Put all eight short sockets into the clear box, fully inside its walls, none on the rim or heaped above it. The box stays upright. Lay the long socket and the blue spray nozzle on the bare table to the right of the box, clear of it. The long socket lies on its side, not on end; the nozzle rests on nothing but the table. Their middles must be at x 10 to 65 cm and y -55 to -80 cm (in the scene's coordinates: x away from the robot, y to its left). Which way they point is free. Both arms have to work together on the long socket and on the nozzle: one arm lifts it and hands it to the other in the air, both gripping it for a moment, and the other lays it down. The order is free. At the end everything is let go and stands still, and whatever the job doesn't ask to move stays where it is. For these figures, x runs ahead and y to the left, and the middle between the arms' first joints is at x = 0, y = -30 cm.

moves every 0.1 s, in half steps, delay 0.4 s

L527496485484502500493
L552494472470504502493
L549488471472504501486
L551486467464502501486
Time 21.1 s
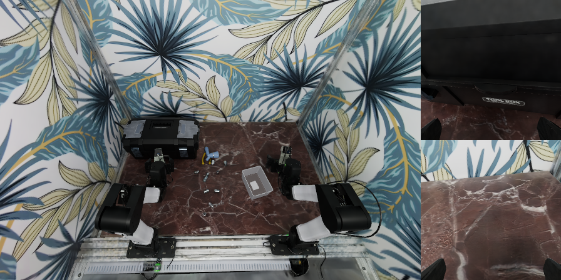C553 R590699374505538592600504493091 L432700368474536590596517521092

L548506454453500503486
L539512456459498504486
L544508450456500504486
L543510442451500505486
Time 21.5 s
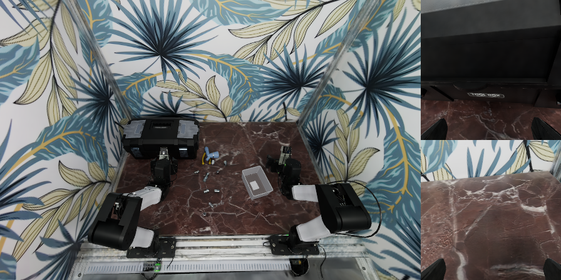C553 R590699374505538592600504493091 L440697366479544587597519514077

L536502453461500504486
L544498452460500502486
L547506447456500504492
L542504457463502503500
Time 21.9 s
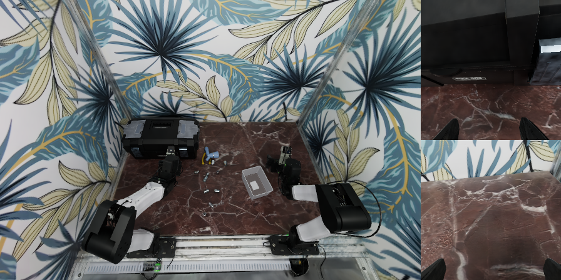C553 R590699374505538592600504493091 L449697361481560578597522506056

L547516460459504504500
L552528459452504502500
L548524470459504501500
L556528476459508498500
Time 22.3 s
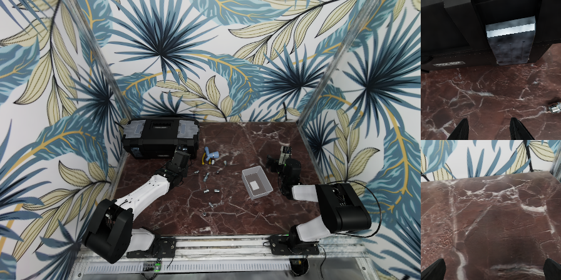C553 R590699374505538592600504493091 L460695356485573567597522497040

L557536478455508499500
L550530484462508498500
L558534488459510495500
L558538488456512495500
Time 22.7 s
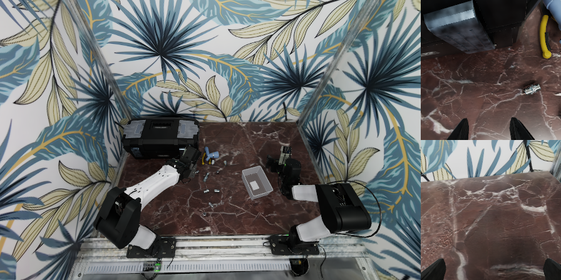C553 R590699374505538592600504493091 L468698354487584553597522489040

L550530491462510496500
L552536487462512496500
L547532481462512496500
L553530489462512496500
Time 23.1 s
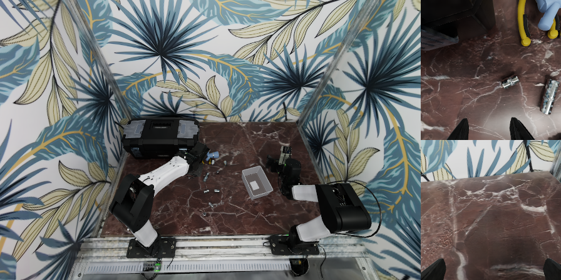C553 R590699374505538592600504493091 L477702354490592537596518481040

L537522485471512496500
L527520479472510498500
L523514478475510498500
L525514486476510499500
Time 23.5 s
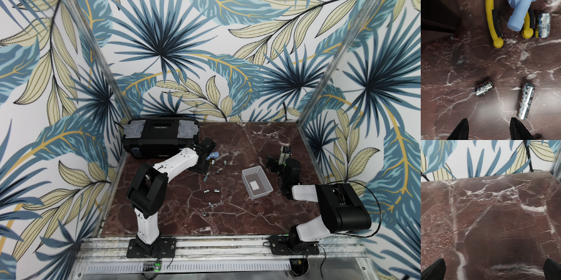C553 R590699374505538592600504493091 L487708356495598521596510474040

L522516486479510500500
L519516482479508500500
L516514481482508500500
L517512483482508500500
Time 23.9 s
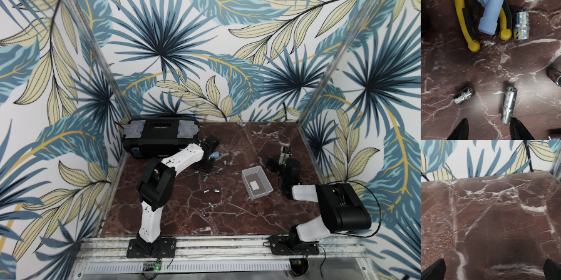C553 R590699374505538592600504493091 L491710357498599513595506470040

L517512483482508500500
L514510483484508500500
L507508481486506502500
L503506482488504502500
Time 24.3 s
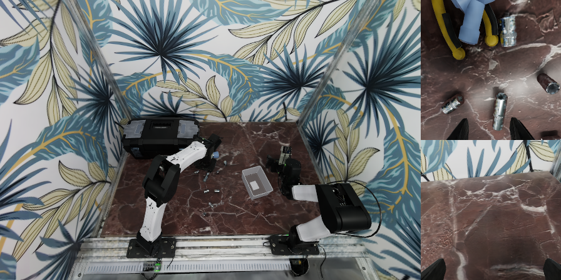C553 R590699374505538592600504493091 L494712357500600507595503468040

L501504483490504503500
L500504484491504502500
L500504484491504502500
L501504486493504504500
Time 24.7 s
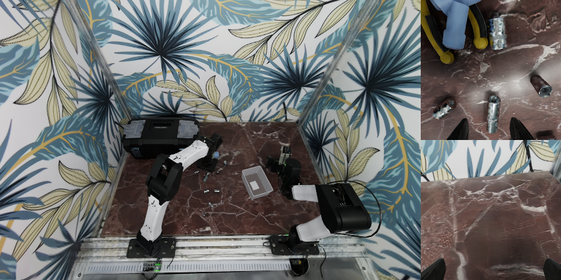C553 R590699374505538592600504493091 L496713357501600504594500466040

L500504487494502502500
L501502492
L498500494
hold
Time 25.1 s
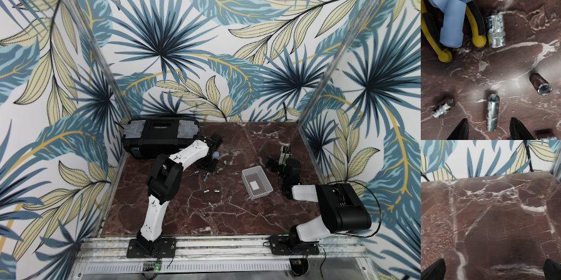C553 R590699374505538592600504493091 L496713357501600502594500465040

hold
hold
hold
L500516500500502500500
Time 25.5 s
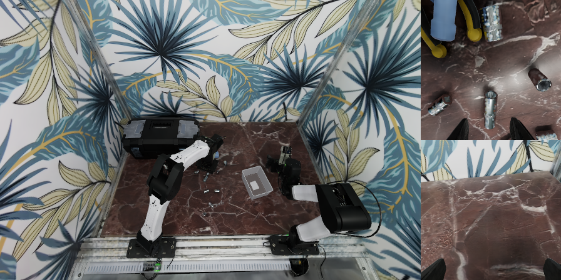C553 R590699374505538592600504493091 L496714355500600500593500464040

L499530498498504501500
L500540497
L500540497497504500500
L501536502
L504528505
L504528505
L503526503
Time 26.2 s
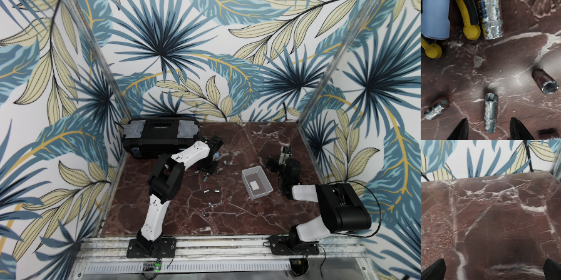C553 R590699374505538592600504493091 L495716354499600498593500463040

L500528503
L500528503
L500522503
L500516503
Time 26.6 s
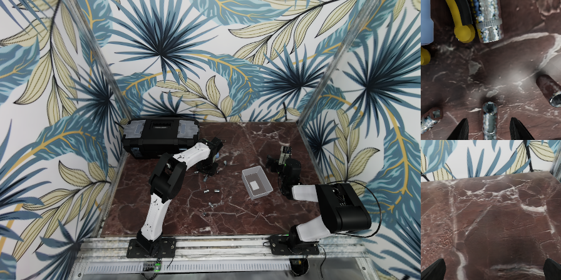C553 R590699374505538592600504493091 L496720354499600498593500462040

L500512503
L500510503
L498508501502500499493
L500504503502500499493
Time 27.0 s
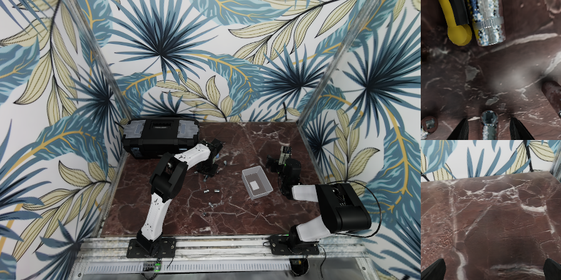C553 R590699374505538592600504493091 L496722354500600498592500462040

L498502501500500500486
L500500500501500502486
L497500500501500502486
L497500500501500502487
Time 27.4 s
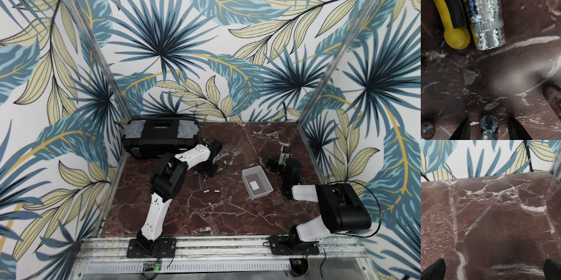C553 R590699374505538592600504493091 L496724354500600498592499462034

L497500500501500502489
L494500500500500503490
L494500500500500503494
L494500500500500503494
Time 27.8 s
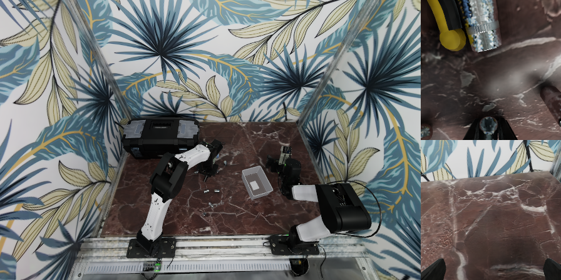C553 R590699374505538592600504493091 L497724354502600498592498462016

L496500501500500503494
L496500501
L496500501
hold
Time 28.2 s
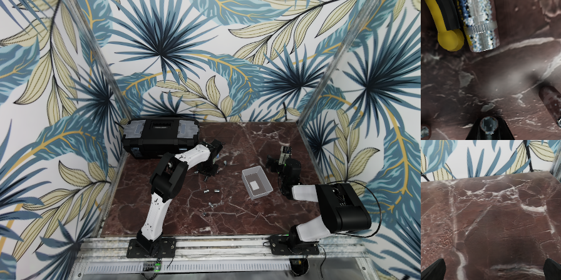C553 R590699374505538592600504493091 L497724354502600498592498462015

L496500501
hold
hold
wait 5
R477490488498488510500 L509470498501500489490
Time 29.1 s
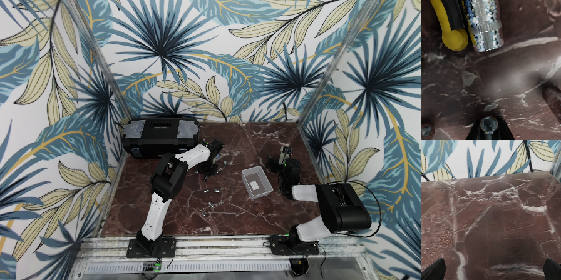C553 R590699374505538592600504493091 L496724355500600499592499461015

R454480476494478521500 L513440497500500479490
R455480478496478520500 L515442495500502479490
R444480471492474525500 L521426497503502463490
R435494464485468529500 L531416500507504449490
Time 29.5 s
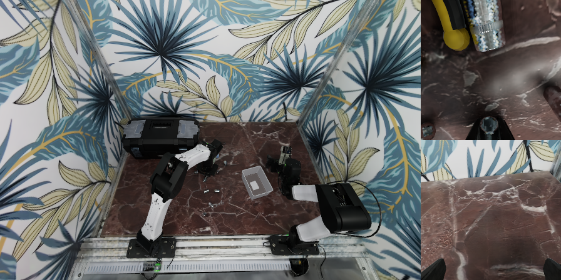C553 R590699374504538592600504494091 L496724355500600499592500461015

R420494455480462532493 L541412499508504438490
R410486453480458535493 L552412503510506431490
R406490451479456537486 L562414505512506427490
R404490453477454538486 L568416503513508426490
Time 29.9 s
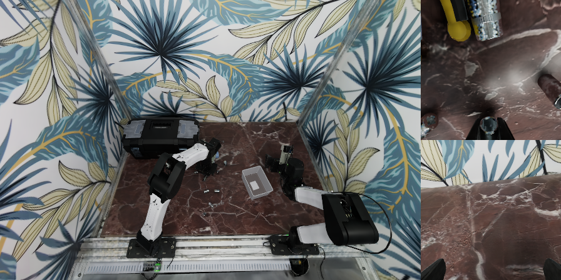C553 R584694371490538592599514504091 L495719353507600496592491461015

R403484454477454538486 L571412503515508425490
R403478454477454538486 L573408506516508423490
R403476454479456537486 L575404507516508420490
R404476453479456537486 L572400507516508420490
